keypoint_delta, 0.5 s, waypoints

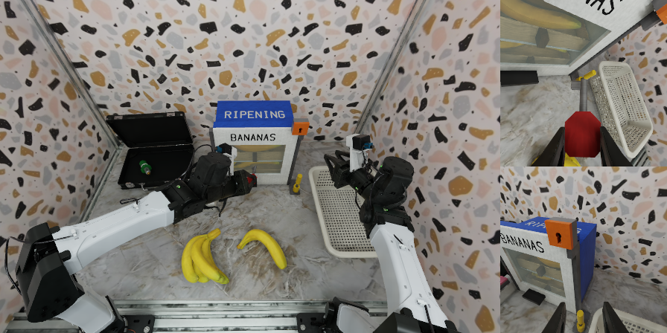R 247 485 444, -39 16 91, 92 1 39, 37. L 3 553 406, 61 52 60, 75 -62 -24, 34. Camera 795, 1 77 64, 100 -1 0

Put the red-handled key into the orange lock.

R500500500504500502496500498 L556466501488460527550429506
